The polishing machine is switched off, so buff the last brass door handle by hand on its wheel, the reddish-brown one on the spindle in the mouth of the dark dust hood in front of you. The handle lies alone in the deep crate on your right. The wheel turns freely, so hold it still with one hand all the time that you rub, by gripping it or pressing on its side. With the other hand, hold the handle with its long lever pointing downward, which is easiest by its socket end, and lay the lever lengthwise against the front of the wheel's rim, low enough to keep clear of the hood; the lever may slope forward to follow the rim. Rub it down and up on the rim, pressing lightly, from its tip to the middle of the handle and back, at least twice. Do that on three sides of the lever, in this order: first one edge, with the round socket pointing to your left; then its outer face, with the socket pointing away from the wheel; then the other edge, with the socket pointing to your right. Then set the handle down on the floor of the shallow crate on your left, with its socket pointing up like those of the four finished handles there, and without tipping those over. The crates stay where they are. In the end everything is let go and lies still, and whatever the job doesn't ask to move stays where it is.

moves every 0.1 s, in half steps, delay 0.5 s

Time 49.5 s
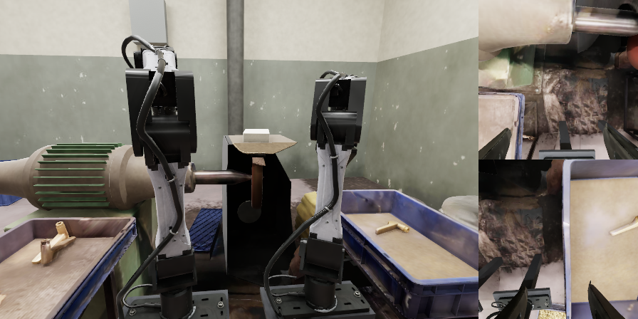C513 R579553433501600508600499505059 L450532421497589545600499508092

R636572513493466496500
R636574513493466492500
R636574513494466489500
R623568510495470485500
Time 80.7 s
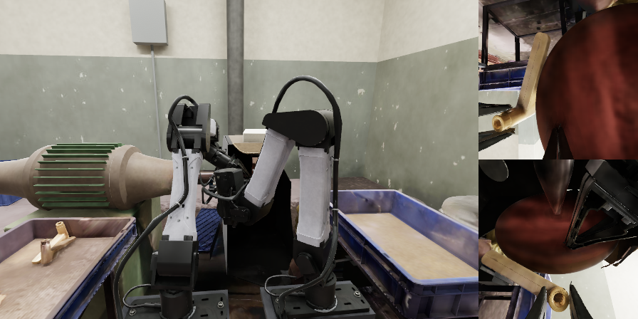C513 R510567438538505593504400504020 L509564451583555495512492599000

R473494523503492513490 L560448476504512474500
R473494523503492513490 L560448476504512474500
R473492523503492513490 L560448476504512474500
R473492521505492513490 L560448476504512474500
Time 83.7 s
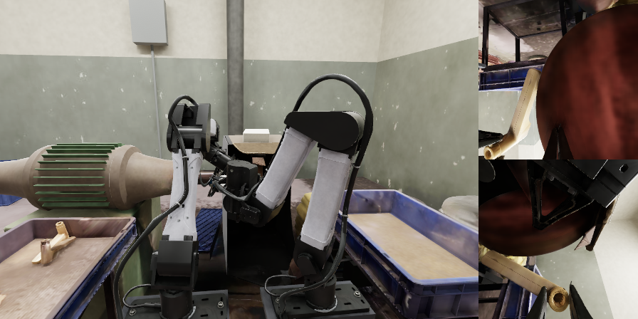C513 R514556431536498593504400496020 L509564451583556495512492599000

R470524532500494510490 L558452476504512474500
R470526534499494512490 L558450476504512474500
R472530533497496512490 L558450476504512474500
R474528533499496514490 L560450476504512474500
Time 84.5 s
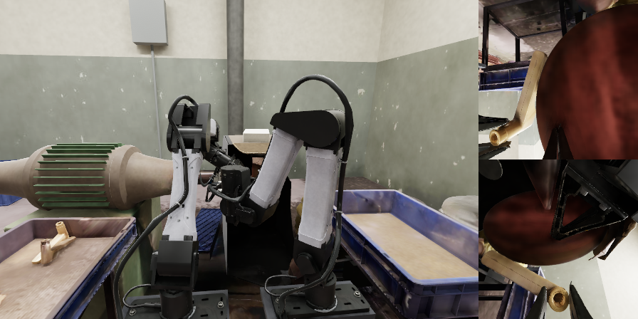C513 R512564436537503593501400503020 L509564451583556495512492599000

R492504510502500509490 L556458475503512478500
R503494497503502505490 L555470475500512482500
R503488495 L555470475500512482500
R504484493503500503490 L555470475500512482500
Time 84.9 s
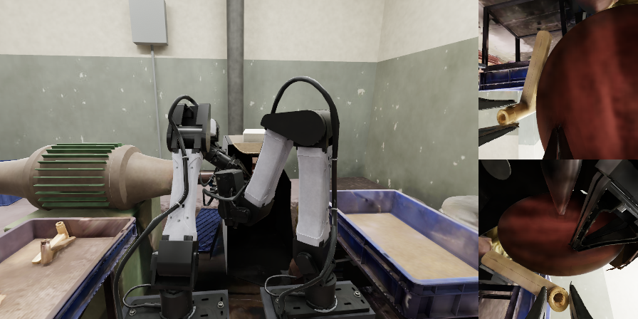C513 R511569439538506592503400506020 L509564451583556495512492599000

R505476485505500503490 L555470475500512482500
R507468479508500502490 L555470475500512482500
R507462477508500500490 L555472475500512482500
R503462478507496497490 L555472475500512482500
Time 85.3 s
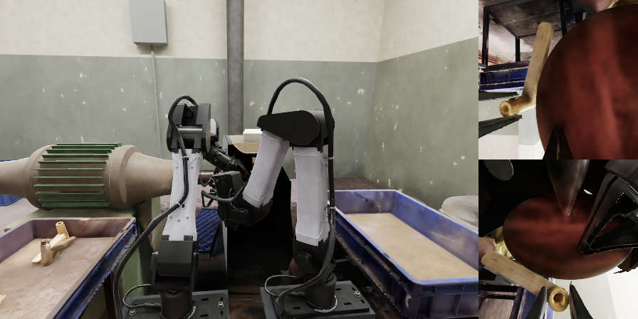C513 R511570439538507592504400506020 L509564451583556495512492599000

R498460479507494497490 L555474475499512484500
R496458479508492500490 L553474473499512484500
R492458480508490500490 L553476473498512483500
R489458483510488502490 L553478473497512485500
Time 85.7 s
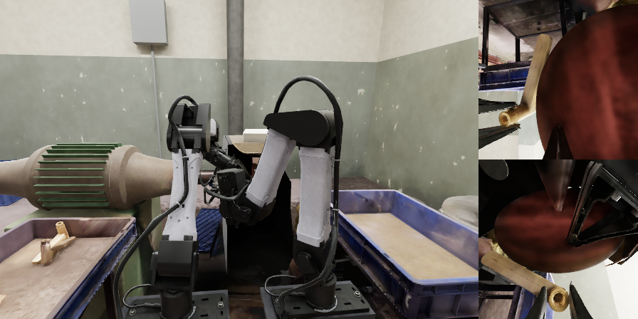C513 R513565436539504592505400502020 L509564451583556495512492599000

R486464487508488502490 L553478475499512485500
R484470490506488501490 L553478475499512485500
R477482503504488501490 L556464475500512480500
R468496514502488500490 L560448476504512474500
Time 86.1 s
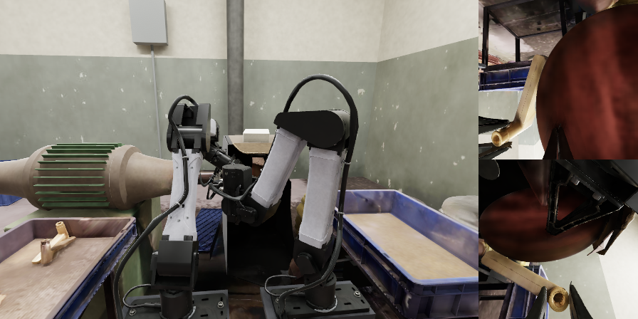C513 R515559433538500592505400498020 L509564451583556495512492599000

R468504518500488500490 L558450476504512474500
R467506519502488502490 L558450476504512474500
R468510524501490506490 L558450476504512474500
R467516530498492508490 L558450476504512474500
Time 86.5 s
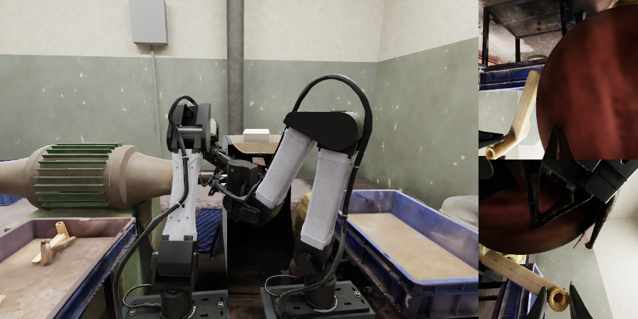C513 R515556431538498593504400496020 L509564451583556495512492599000

R470522532498494510490 L558450476504512474500
R472526533499496512490 L558450476504512474500
R474528533499496514490 L560450476504512474500
R474530533497496514490 L560448476504512474500
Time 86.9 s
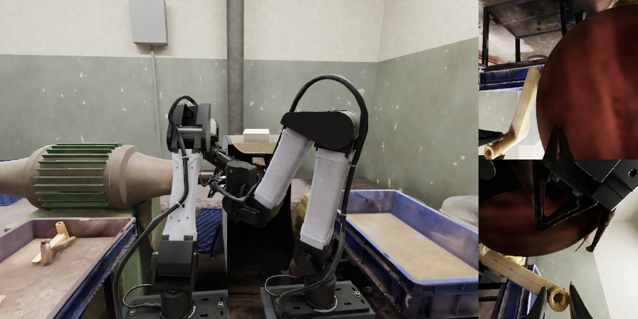C513 R514558432536499593502400498020 L509564451583556495512492599000

R475526531499496514490 L560448476504512474500
R475526531501498515490 L560446476504512474500
R476522527501498513490 L560446476504512472500
R478516526499498512490 L560446476504512472500
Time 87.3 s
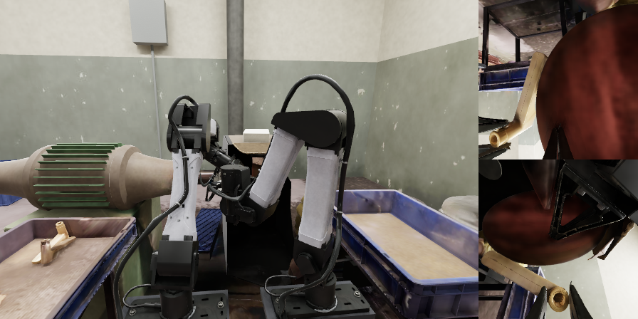C513 R512563436537502593501400502020 L509564451583556495512492599000

R479506520502496511490 L560446476504512472500
R480498516503496513490 L560446476504512472500
R483496515504496511490 L560446476504512472500
R483494515504496511490 L560446476504512472500
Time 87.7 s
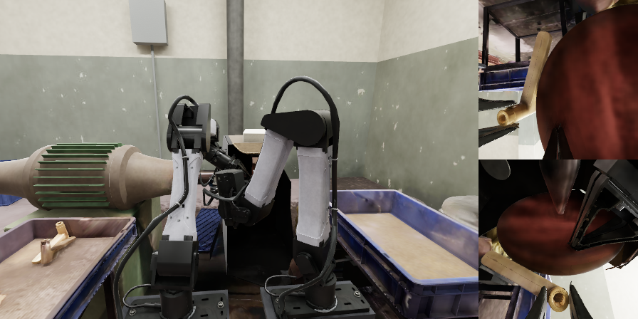C513 R511569439538506592502400506020 L509564451583556495512492599000

R483494513504496509490 L560446476504512472500
R483494513504496509490 L560446476504512472500
R483494513504496509490 L560446476504512472500
R483494513504496509490 L560446476504512472500
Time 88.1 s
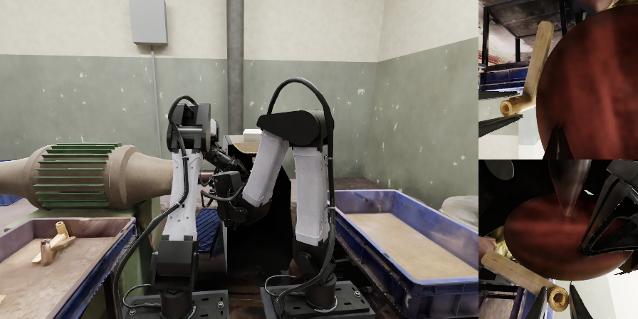C513 R511570440538507592503400507020 L509564451583556495512492599000

R483494513504496509490 L560446476504512472500
R483494513504496509490 L560446476504512472500
R483494513504496509490 L560446476504512472500
R483492513505496507490 L560446476504512472500
R485492511503496507490 L560446476504512472500
R485492511503496507490 L560446476504512472500
R485492511503496507490 L560446476504512472500
R485492511503496507490 L560446476504512472500
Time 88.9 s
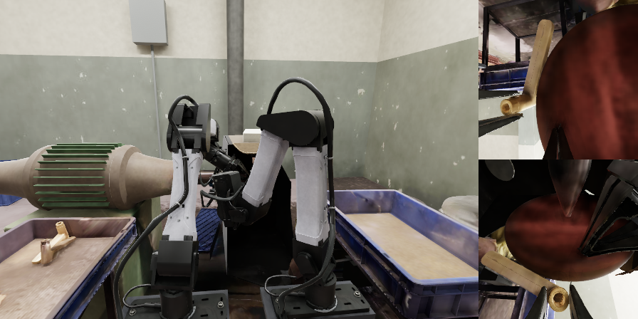C513 R511571440538507592504400506020 L509564451583556495512492599000

R486492509503496507490 L560446476504512472500
R500490498503500503490 L556458475501512478500
R513488486504506501490 L555470475500512482500
R514486485502504498490 L555470475500512482500
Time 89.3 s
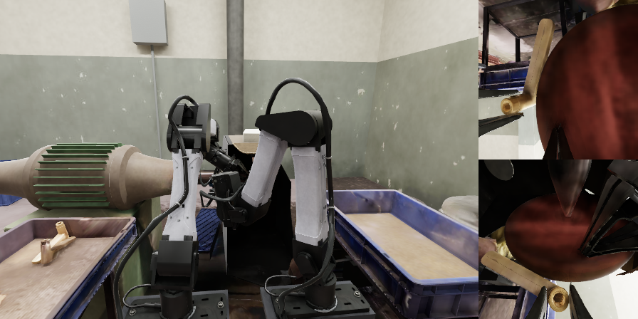C513 R511571440539507592505400506020 L509564451583556495512492599000

R512482484 L555470475500512482500
R515470477507502497490 L555470475500512482500
R519462471507504497490 L555470475500512482500
R519456469507502495490 L555470475500512482500
R517456471507500495490 L555472475500512482500
R515458470505498495490 L555472475500512482500
R512458472505496495490 L555472475499512484500
R510458472507496495490 L555472475499512484500
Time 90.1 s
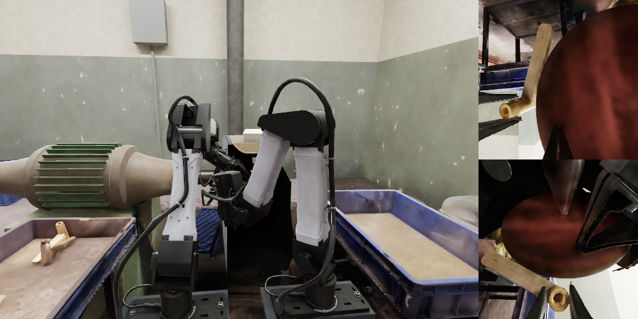C513 R512567438538505592506400503020 L509564451583556495512492599000

R507462475505496495490 L555474475499512484500
R505468479503494495490 L555474475499512484500
R504472482503494497490 L555474475499512484500
R501514476498496491490 L555468475500512482500
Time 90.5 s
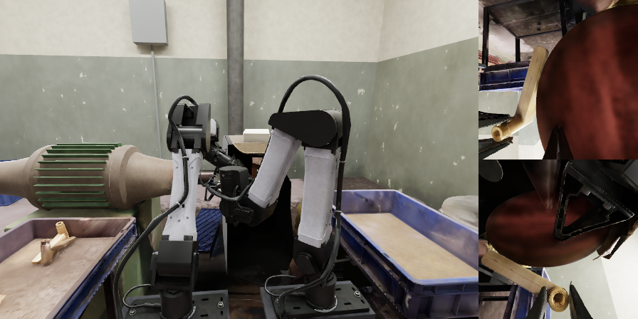C513 R513561434537501593506400499020 L509564451583556495512492599000

R499552469489500485490 L556464475500512480500
R468578477483474474490 L556462475500512480500
R444586486482450471490 L556460475501512478500
R421588495479424475490 L556460475503512478500
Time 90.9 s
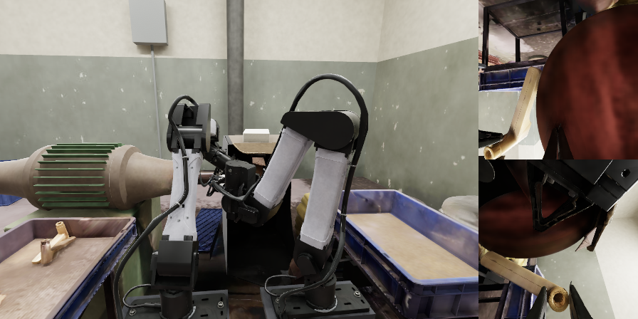C513 R514556431537498593505400496020 L509564451583556495512492599000

R398594498472402478490 L556460477503512478500
R400596497467396481490 L556460475501512478500
R410594493467398485490 L556460475501512478500
R425570496471406492490 L556460475501512478500
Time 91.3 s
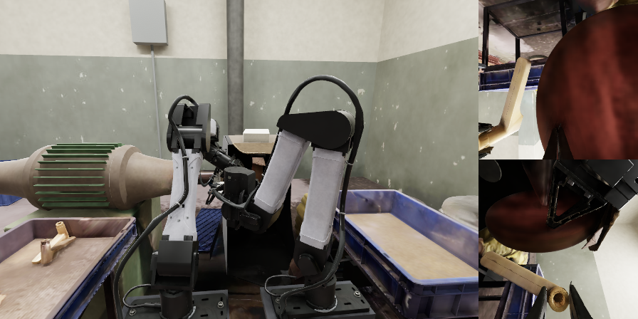C513 R512564428529500596498400501020 L509564451583556495512492599000

R436554501476410497490 L556460477503512478500
R438528493485408501490 L558460478503512478500
R432512481493404505490 L556460477503512478500
R439504452499400506490 L556460475501512478500
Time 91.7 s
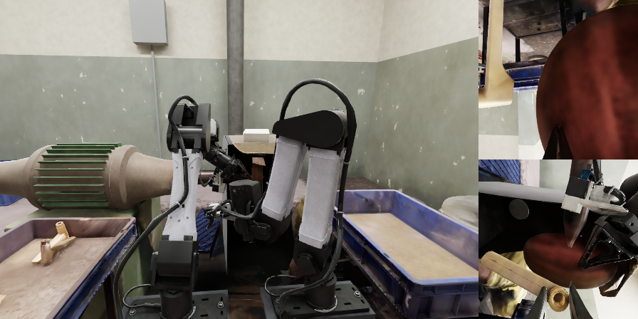C513 R500576431486514598486402512020 L509564451583556495512492599000

R454502431503400507490 L556460475501512478500
R493480429517410506490 L560458476501512476500
R528466428529420506490 L563456475501512476500
R553454436541438501490 L565456473501514476500
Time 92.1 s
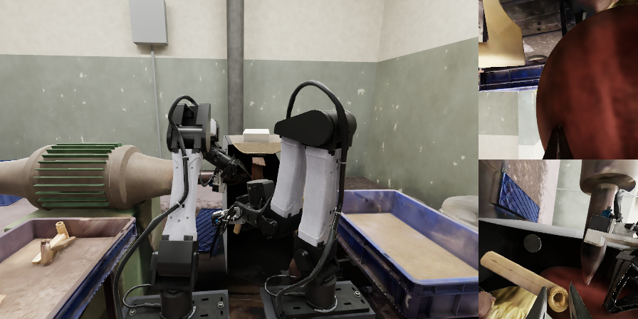C513 R497583435454524585482403518020 L509564451583556495512492599000

R558450439548450494490 L568454470502514474500
R546462440541462490490 L572452471502514472500
R534468448537470490490 L574450469500514471500
R514484454524476491490 L577450468500516471500
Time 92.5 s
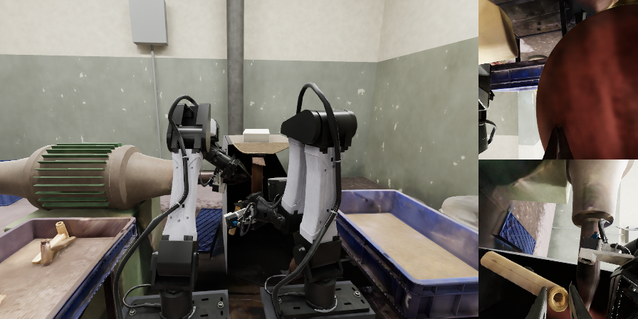C513 R503578433426514565484401503020 L509564451583556495512492599000

R506494462516482493490 L579448466500516469500
R495498468509486496490 L579448466500516469500
R491500474507490497490 L579448466500516469500
R491502477505492497490 L579448466500516469500
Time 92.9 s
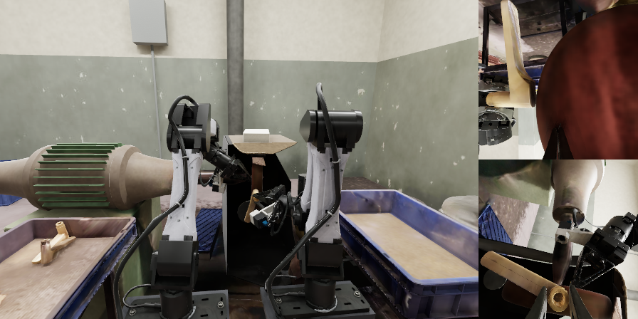C513 R514571430420504560482403483020 L509564451583556495512492599000

R492506480502494498490 L579448466500516469500
R494508480500494498490 L579448466500516469500
R494510482 L579448466500516469500
R494510482 L579448466500516469500
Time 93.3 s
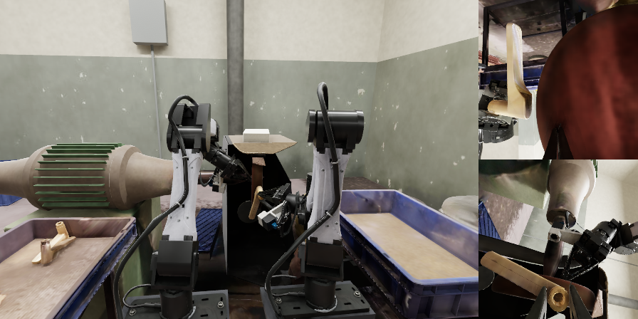C513 R515569428417502556482405475020 L509564451583556495512492599000

R494508482 L579448466500516469500
R493508484 L579448466500516469500
R493508484 L579448466500516469500
R493508484 L579448466500516469500
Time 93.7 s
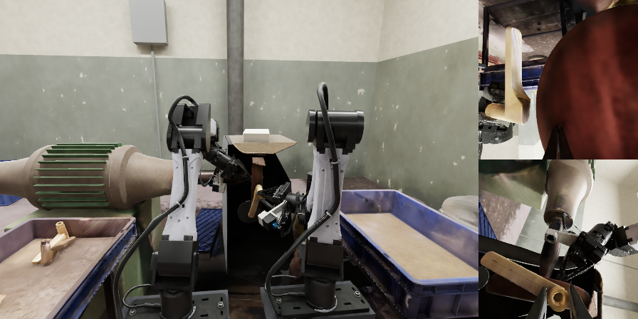C513 R515569428417501555482405474020 L509564451583556495512492599000

R493508484 L579448466500516469500
R493508484 L579448466500516469500
R493508484 L579448466500516469500
R493508484 L579448466500516469500
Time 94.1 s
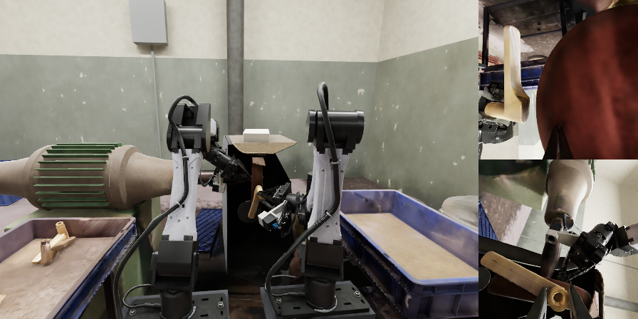C513 R515569427417501555482405475020 L509564451583556495512492599000

R495506485 L579448466500516469500
R496504489 L579448466500516469500
R497502493 L579448466500516469500
R499502496 L579448466500516469500
R499502496 L579448466500516469500
R498502498 L579448466500516469500
L579448466500516469500
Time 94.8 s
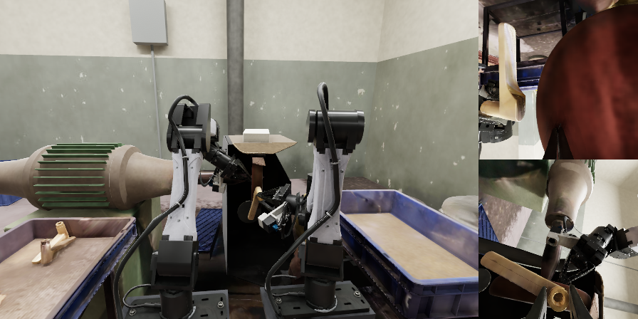C513 R515570426416502554481405474020 L509564451583556495512492599000

L579448466500516469500
L579448466500516469500
L579448466500516469500
R501500523498500502490 L579448466500516469500
R504496550495502503490 L579448466500516469500
R508480557502504502490 L579448466500516469500
R509462551508504500490 L579450466500516469500
R515458542511510498490 L577456466500516473500
R523450544515516497490 L575462465497516475500
R529442547519518496490 L575464465497516475500
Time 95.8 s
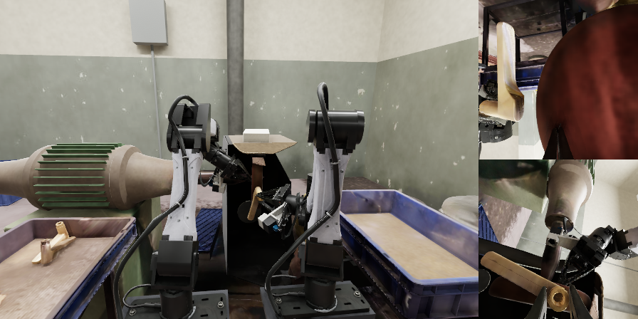C513 R515570429416502554482405475020 L509564451583556495512492599000

R530438550522518494490 L575466465497516477500
R530444550522518494490 L575468465497516477500
R528448549522520494490 L575466465497516477500
R528452549522520494490 L575466465497516477500
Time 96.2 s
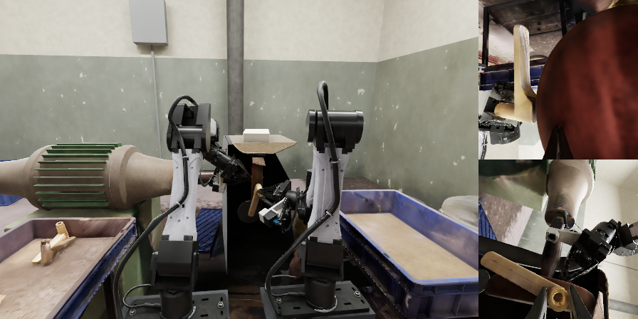C513 R515568431415502553482405476020 L509564451583556495512492599000

R528454549522520494490 L575466465497516477500
R528456549520520494490 L575466465497516477500
R528456549520520494490 L575466465497516477500
R528456549520520494490 L575466465497516477500
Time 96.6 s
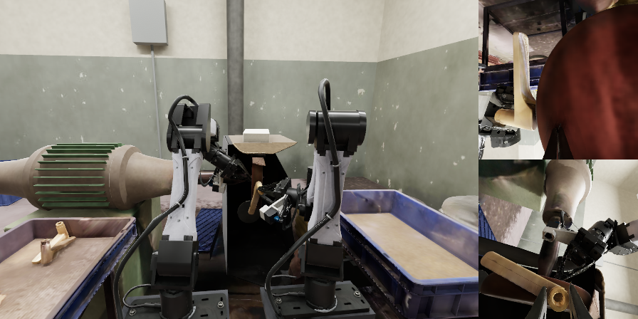C513 R516566431415502553482405476020 L509564451583556495512491599000

R528456549522520494490 L575466465497516477500
R528456549522520494490 L575466465497516477500
R528448543522518494490 L575464465497516475500
R526438538522514494490 L575462465497516475500
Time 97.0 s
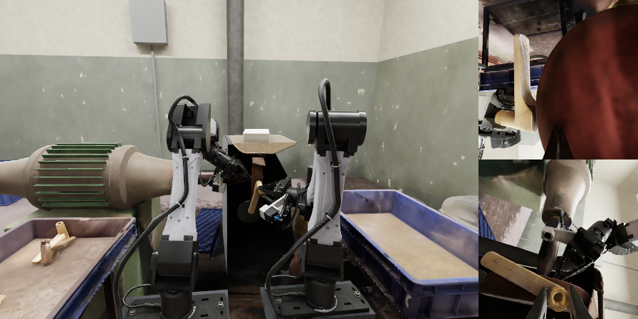C513 R516566431415502553483405476020 L509564451583556495512492599000

R532410542524514491490 L577460466497516475500
R537388547527516489490 L577460466498516473500
R539378539531516488490 L577460466498516473500
R539382529531516488490 L577458466500516473500
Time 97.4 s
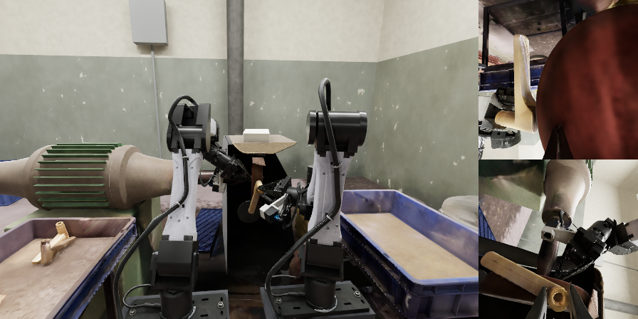C513 R516566431415502553483405476020 L509564451583556495512491599000

R531410519523514491490 L577460466500516473500
R528418520523514491490 L577460466498516473500
R520464523511514496490 L579448466500516469500
R515502526498514500490 L581438466501516466500
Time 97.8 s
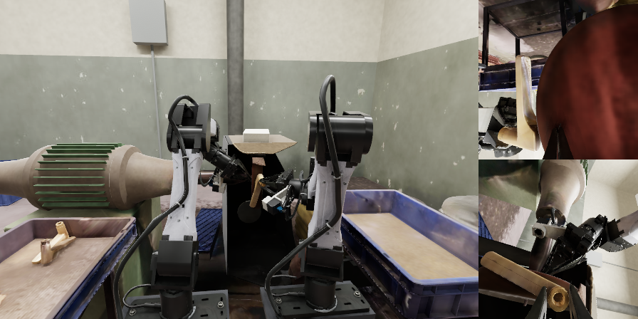C513 R518554432415502553482405473020 L509564451583556495512492599000

R512522531498514500490 L581438466501516466500
R507534532498514500490 L581438466501516466500
R501556531496516499490 L581438466503516466500
R496572530493516503490 L581436466503516466500
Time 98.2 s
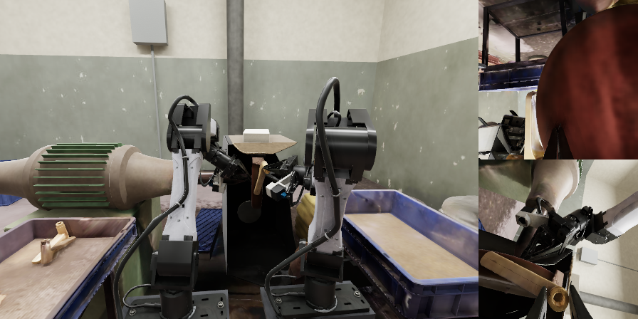C513 R520549431415501553481406473020 L509564451583556495512492599000

R496580526493518503490 L581434466503516466500
R499582522491522502490 L581432466504516464500
R503576525485522503490 L583432467502516464500
R506570530480524506490 L583430467502516462500
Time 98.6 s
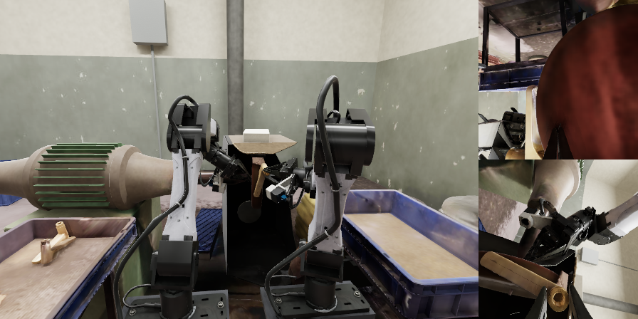C513 R519553432415502553482405474020 L509564451583556495512492599000

R516520540498522502490 L579444468499516467500
R522472548515520497490 L575460465498516473500
R528448543515518497490 L576458469498516471500
R530434541515516497490 L577458468498516471500
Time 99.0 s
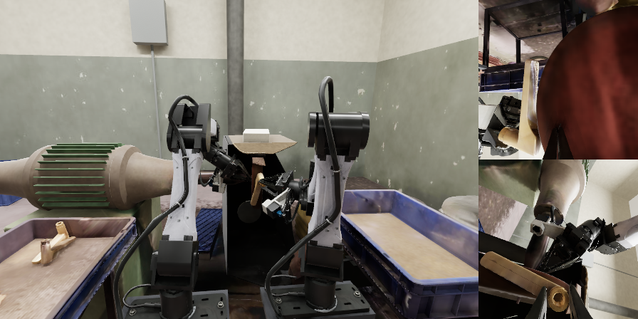C513 R516564430414500552481407469020 L509565451582557495512492599000

R534406542517516496490 L576456469498514471500
R539386545520514494490 L576456469498514471500
R543376540524516491490 L577456468498516471500
R540376531531516488490 L577454466498516471500
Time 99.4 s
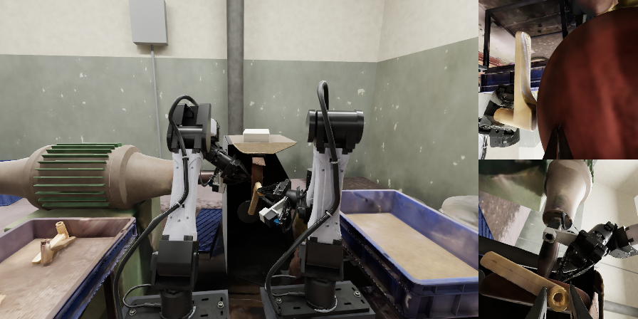C513 R515567431415502552482405474020 L509565451582557495512492599000

R532400521527514489490 L577454468498516471500
R525416518524512491490 L577456468498516471500
R520462523511512494490 L578444470501516466500
R515500526498514500490 L580434470504516462500
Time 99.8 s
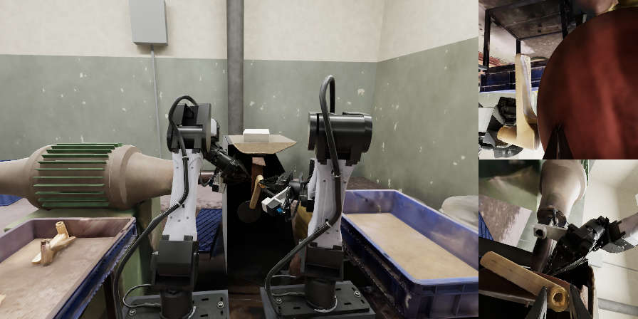C513 R519555432415502553482405474020 L509565451582557495512492599000

R510518529498514500490 L580434470504514462500
R507530532500514500490 L581434468502516464500
R500554529496514499490 L581434466502516464500
R496572530491516502490 L581432468502516462500
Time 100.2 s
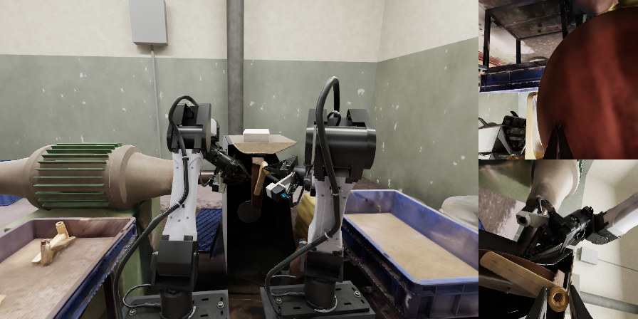C513 R520549431415501553481406473020 L509565451582557495512492599000

R495578523494518501490 L582430471502516462500
R498582520494518501490 L582428471502516462500
R501578525487522503490 L582428471505514460500
R506570530482524506490 L582428471505516460500
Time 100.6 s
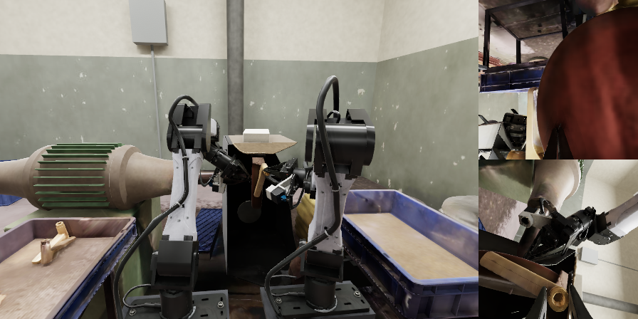C513 R519554432415501553482405474020 L509565451582557495512492599000

R513546536482524506490 L582426469503516460500
R517520536487524503490 L582426469503514460500
R517508534491522502490 L582426471503514460500
R518502532496522501490 L582426469503516460500
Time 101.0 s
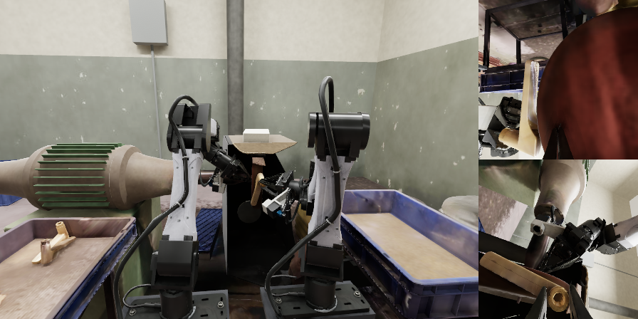C513 R516563430414500552481407468020 L509565451582558495512492599000

R518498530500520500490 L582426469503516460500
R518498530500518500490 L582426469503514460500
R518498529500518500490 L582426471503514460500
R516498528500518500490 L582426469503516460500
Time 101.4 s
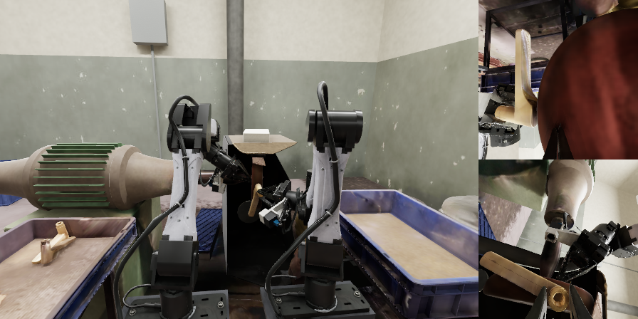C513 R515569431416503553482405476020 L509565451582558495512492599000

R516498528500518500490 L582426469503516460500
R516498528500518500490 L582426469503516460500
R516498528500518500490 L582426471505514460500
R516498528500518500490 L582426473505514460500
R516498528500518500490 L582426469503516460500
R514478530511512498490 L579442468499516465500
R510460531523506497490 L575458467498516471500
R514444530523506497490 L576456469498514471500
R518432529519508496490 L576456469499514469500
R526404530517508496490 L577456468499516469500
R531380529522508494490 L577454468499516469500
R535370526526510491490 L577454468499516469500
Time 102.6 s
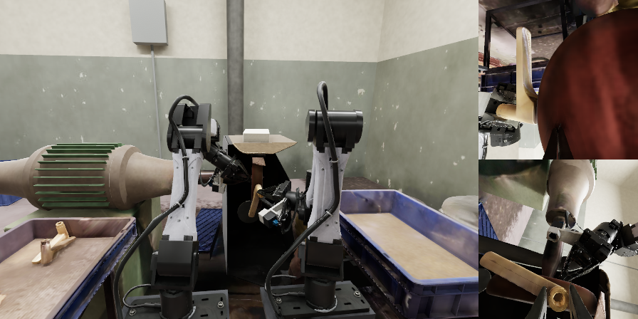C513 R515568431415501553482405474020 L509565451582557495512492599000

R536372522527512489490 L577452468499514469500
R525402507521506490490 L577454468499514469500
R521416507524506491490 L577454468499516469500
R504470489513500495490 L577450468499516467500
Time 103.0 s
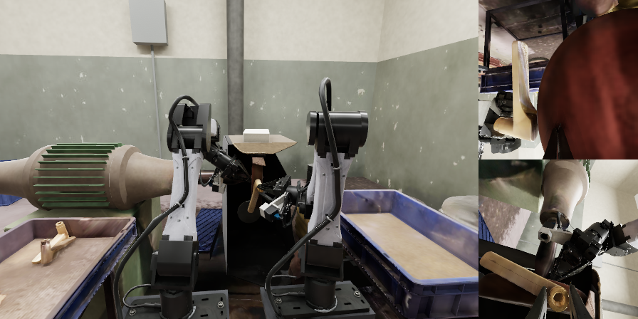C513 R517558431414501551483405473020 L509565451582557495512492599000

R492518472498494502490 L579446468499516467500
R494552470473500513490 L578444470499514465500
R500578473448506523490 L578442470501514466500
R502580480421512536490 L579442468499514465500
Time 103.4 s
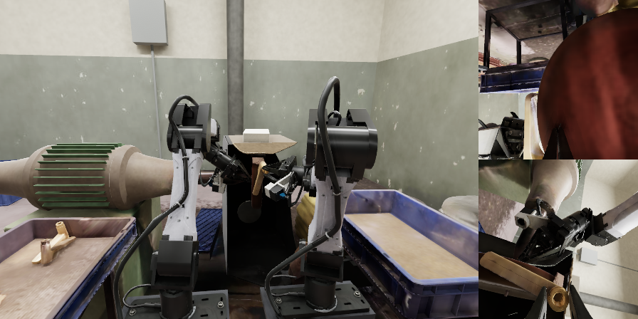C513 R519548431415501552482406472020 L509565451582557495512492599000

R503580484402514544490 L579442468499516465500
R503574486393516550490 L579442468499516465500
R501570486390518554490 L578442470501516466500
R499552494390520554490 L578442472501514466500
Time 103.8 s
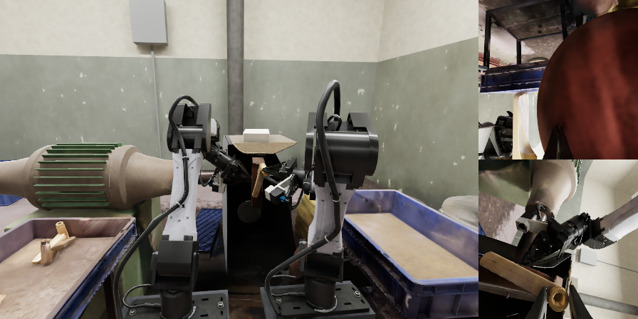C513 R518554427415502552485403480020 L509565451582557495512492599000

R500538502388520555490 L580442470501514466500
R499530506385522557490 L579442468499514465500
R498520510387524557490 L579442468499516465500
R496510511389528558490 L579442468499516465500
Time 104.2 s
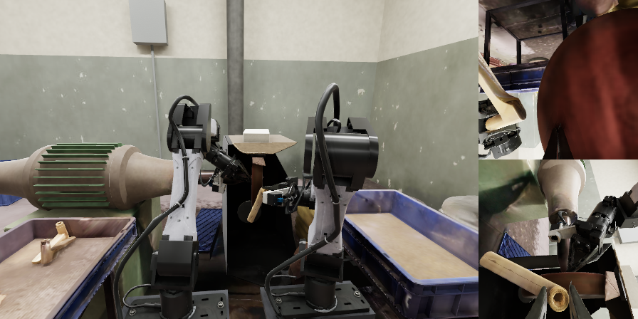C513 R519567424418513556509406534020 L509565451582557495512492599000

R494506511387530557490 L578442470501514466500
R492498510386534555490 L578442472501514466500
R491494512386536555490 L579442468499516465500
R491490512389540552490 L579442468499516465500
